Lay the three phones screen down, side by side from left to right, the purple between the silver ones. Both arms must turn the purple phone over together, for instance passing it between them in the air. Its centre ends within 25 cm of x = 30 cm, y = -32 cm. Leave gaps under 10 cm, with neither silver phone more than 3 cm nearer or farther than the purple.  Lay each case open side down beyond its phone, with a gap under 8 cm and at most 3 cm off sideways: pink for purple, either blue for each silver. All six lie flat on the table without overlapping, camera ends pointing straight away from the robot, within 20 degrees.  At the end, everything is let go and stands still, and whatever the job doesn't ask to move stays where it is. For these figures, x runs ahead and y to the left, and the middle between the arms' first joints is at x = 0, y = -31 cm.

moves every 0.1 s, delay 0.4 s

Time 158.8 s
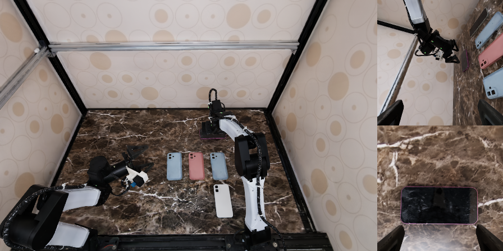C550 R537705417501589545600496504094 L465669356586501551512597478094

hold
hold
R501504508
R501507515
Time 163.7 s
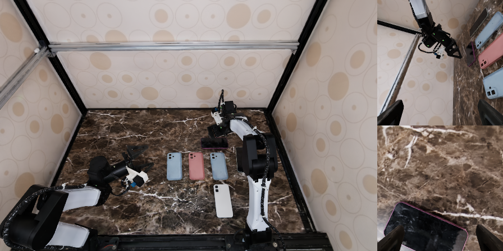C550 R541706414481589542590499543094 L465669356586501551512597478094

R497500480497468501500
R497505479495468501500
R497508477494468501500
R497508476494468501500
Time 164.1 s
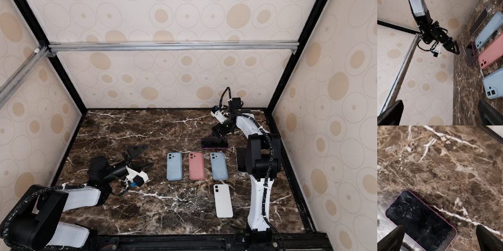C550 R543701414470587539575496565094 L465669356586501551512597478094

R497506474494468501500
R497505474494468501500
R497505473493468502500
R498505471492468502500
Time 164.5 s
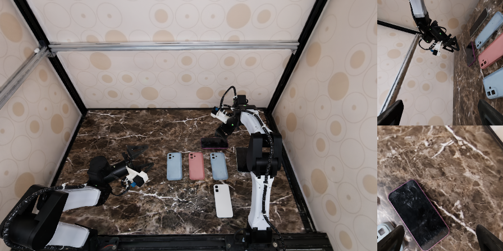C550 R545700414462587531555494583094 L465669356586501551512597478094

R496508470491469502500
R493511469491469502500
R490513469490477503500
R488513470489484503500
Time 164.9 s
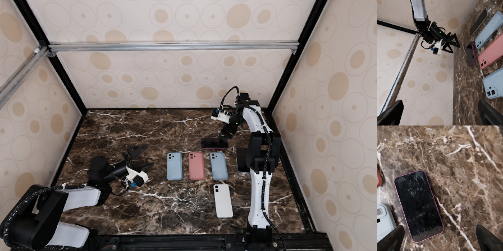C550 R547700413457588521529492595094 L465669356586501551512597478094

R488512471489490503500
R489509477491493503500
R489509480492495503500
R488512480491496503500
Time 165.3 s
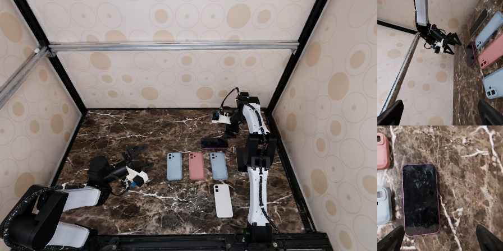C550 R547702412455589511505491599094 L465669356586501551512597478094

R488512481491497504500
R488509482492497504500
R488508482492497503500
R489507482492497503500
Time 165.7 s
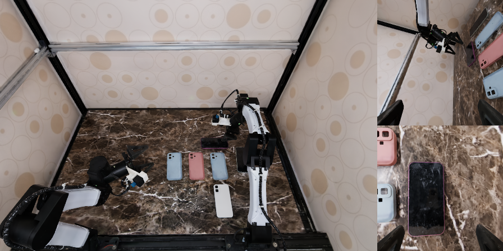C550 R547703410455589507501492600094 L465669356586501551512597478094

R489506482492497503500
R489505482492497503500
R490504483493498503500
R493503487494498502500
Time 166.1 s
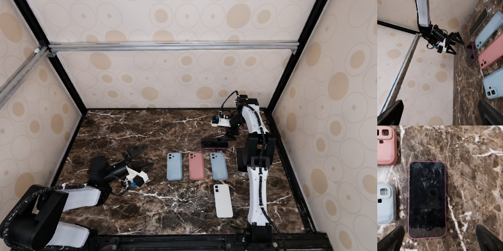C550 R547705410454589507501493600094 L465669356586501551512597478094

R497500492496499501500
R500497497
R501497501
R501498503
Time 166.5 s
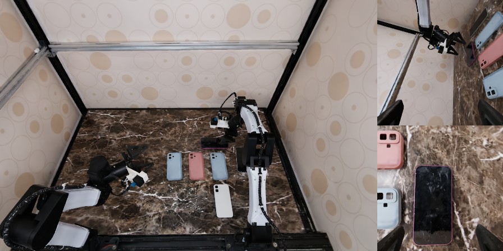C550 R544706407453588502499497600094 L465669357586501551512597478094

R501498503
R501499502
R501501501
R501501501
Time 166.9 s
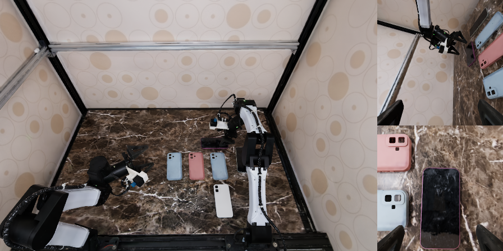C550 R544706405452588498498501600094 L465669357586501551512597478094

R501501501
hold
R501502500
R501502500
R501502500
hold
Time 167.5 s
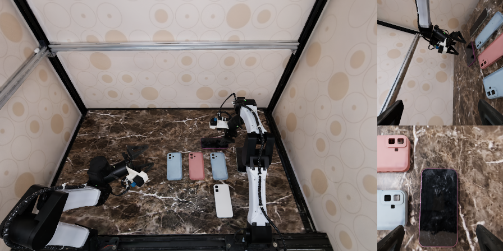C550 R544705406452588500498499600094 L465669357586501551512597478094

hold
hold
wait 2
R488507499
R478513497500501500500
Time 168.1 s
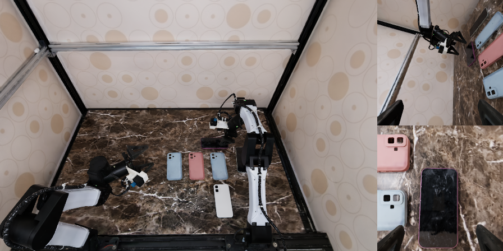C550 R544706406452588499498500600094 L465669357586501551512597478094

R478514497
R475509500503502500500
R479500507506502500500
R482498507506503500500
R488490509507503500500
R490491507506503500500
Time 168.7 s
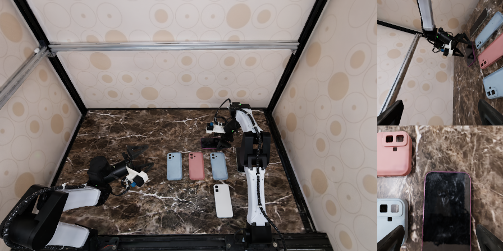C550 R539714403452588494497505600094 L465669357586501551512597478094

R492492506505502500500
R492494504504502500500
R492495503504501500500
R492497501503501500500
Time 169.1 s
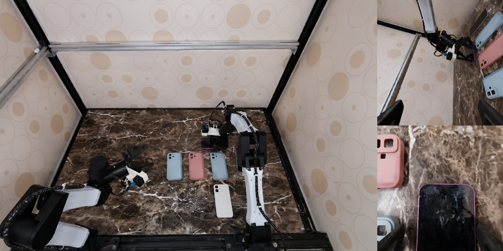C550 R534718403452588496498504600094 L465669357586501551512597478094

R492500500
R491502499
R492503498
R493503497
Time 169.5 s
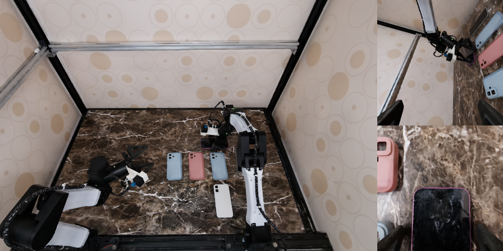C550 R533718404451587499499501600094 L465669357586501551512597478094

R495503496
R496503496
R496503496
R496503496
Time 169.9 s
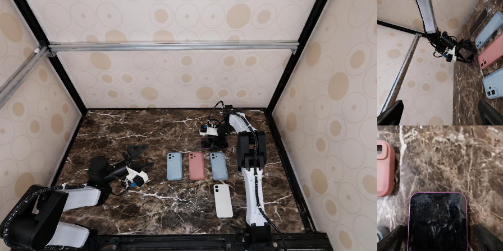C550 R532718405450587500499499600094 L465669357586501551512597478094

R496503496
R497502496
R499503497500500497500
R500503497500500497500
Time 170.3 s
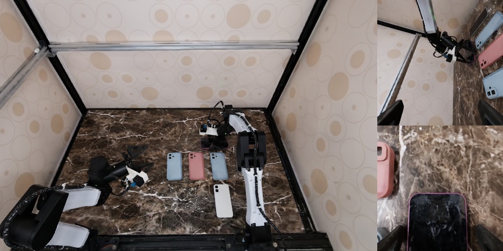C550 R531718405450586501499499600094 L465669357586501551512597478094

R500502497500500497500
R500503497500500497489
R500503497500500497489
R500503497500500497493
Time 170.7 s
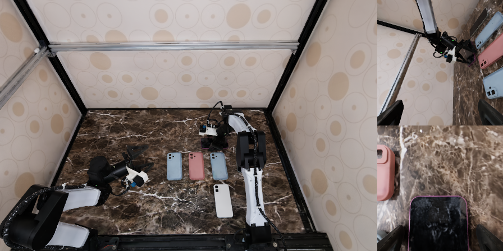C550 R531718405449586501500499600094 L465669357586501551512597478094

R501503497500500497500
R501503497500500497500
R501503498500500497500
R501502498500500497500
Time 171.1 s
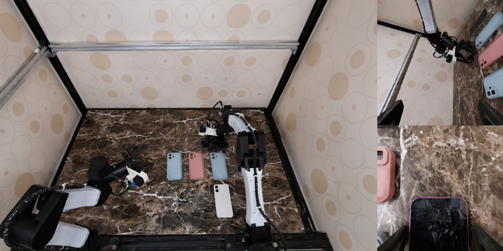C550 R530718405449586501500499600084 L465669357586501551512597478094

R501502498500500497500
R501503498500500497500
R501503498500500497500
R501502498500500497500
R501503498500500497500
R501503498500500497500
R502502498500500497500
R501502498500500497469
R501503498500500497469
R502503498500500497482
R502502498499500497482
R502502498499500497482
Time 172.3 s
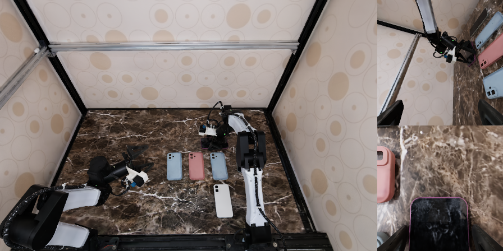C550 R530718405449586501500499600077 L465669357586501551512597478094

R502493498499500497490 L500500500495500497500
R502484498499499497490 L500500500489500494500
R501470497498501498490 L500500501484500492500
R500456497498504501490 L501500501481500490500
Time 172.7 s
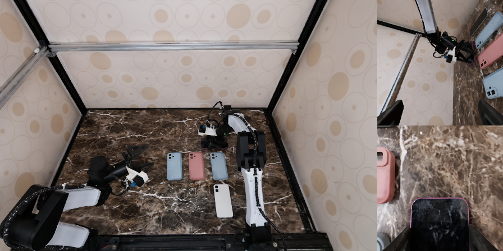C550 R530718405449586501500499600071 L465669357586501551512597478094

R498453500499505503490 L501499501483500491500
R492446497498510508490 L501497502481500490500
R486438495497515512490 L501496502479500489500
R478438491495519516490 L501494503477500487500
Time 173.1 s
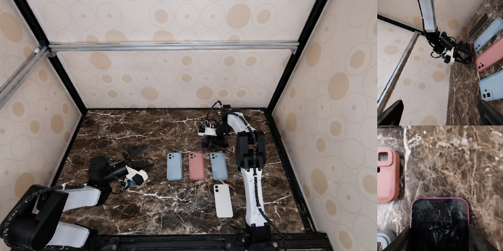C550 R530717403452588499500501600071 L465669357586502551517593468094

R472442487494521519490 L501492503477500486500
R468449488493521521490 L501492503476500486500
R467455491493521522490 L501492503475501486500
R467456495493521523490 L501492503475501485500
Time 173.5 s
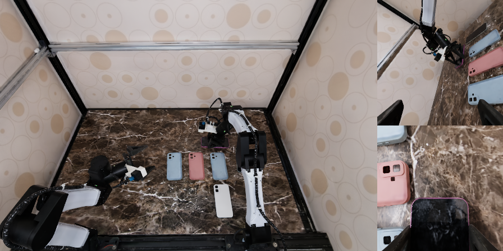C550 R529710401450587497509508599071 L464671357586504551526583450094

R467455495493521523490 L502492502475501485500
R467451496493520523490 L502493501475502485500
R466449497493519524490 L503493501475502486500
R466448497493518525490 L503492501476502486500
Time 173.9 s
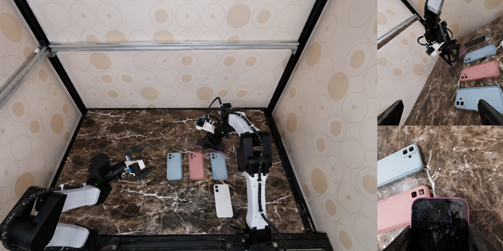C550 R522704393440580498527523593071 L464671358586506552537564432094

R467449496492517525490 L503492501476502486500
R468449496491516526490 L503492500476502485500
R468448496491516526490 L502492501475502485500
R468447496491515526490 L502492501475502485500
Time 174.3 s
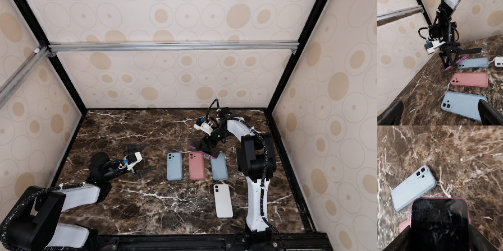C550 R515700387431572500542540581071 L464671359586506551545539420094

R467446496491513527490 L502493501475502486500
R467444497492512527490 L503494501476503486500
R468444497492511528490 L503494501476503486500
R469443496491510528490 L503494502476503486500
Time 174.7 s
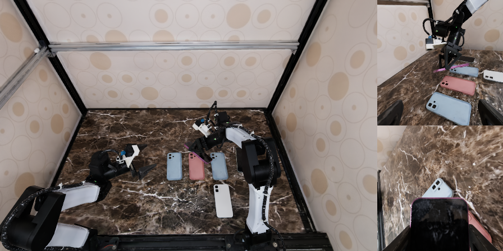C550 R507696382421562503549559564071 L464671359586507550549511414094

R469441496492509528490 L503494501475502486500
R470439496492507528490 L503494501475502486500
R470438495493507528490 L503495501475502486500
R471437494493506528490 L503495502476502486500
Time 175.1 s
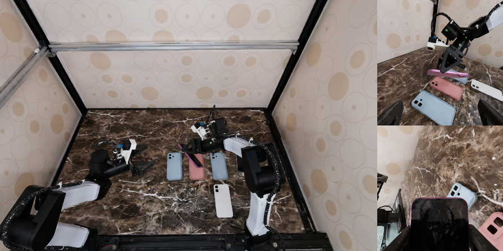C550 R499692376414550507548577543071 L464671360587507548549482415094

R472436493493505528490 L503494502476503486500
R480440498500503523490 L503493502484503490500
R483440500500503523490 L502491502485502489500
R485442501500503523490 L503491502485502489500
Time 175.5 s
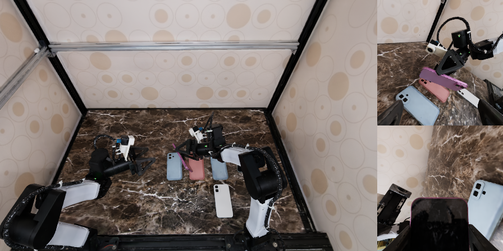C550 R491688372407536510537591519071 L464671360588507547545454424094

R489448501502502519490 L502491501488502491500
R491453502503502518490 L502491502487502490500
R494459503502502517490 L502489502485502489500
R496464504504502515490 L503489503482502487500
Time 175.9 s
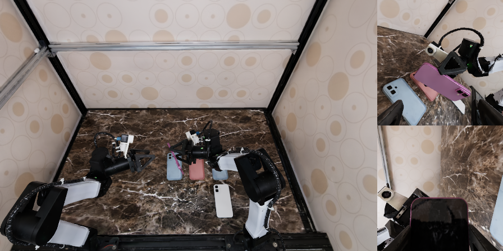C550 R484683368403523511523597501071 L465672361589507546538433437094

R497470504507501511490 L503489502481502486500
R498472505509501509490 L503490502480502486500
R499473505511501507490 L502490502479502486500
R499475505511500507490 L502489502479502486500
